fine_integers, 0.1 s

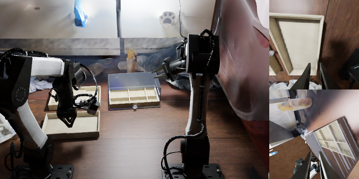R 450 -155 127, 28 82 -50, -43 -36 -83, 20. L 194 187 73, -3 0 -100, -99 -12 3, 24. Camera -555 -53 761, 81 -1 -58, -1 -100 0
44974,-15514,12735,-19977,6458,-193,2026,19352,18712,7335,23402,-20701,-338,2384

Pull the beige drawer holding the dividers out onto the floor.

44322,-15874,11086,-20333,6939,206,2041,22140,14457,9915,26198,-17161,3318,2388
